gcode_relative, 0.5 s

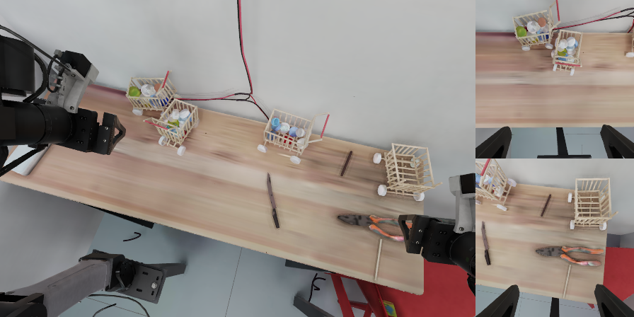R 262 -291 253, 53 9 -85, 13 -99 -3, 80. L 271 350 313, 47 -1 -88, 0 -100 2, 92. Camera 109 33 751, 35 9 -93, 25 -97 0

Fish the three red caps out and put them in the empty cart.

T1 G91 G1 X-7.6 Y45.1 Z-33.9 A0.8 B-5.4 C3.6 S72.2
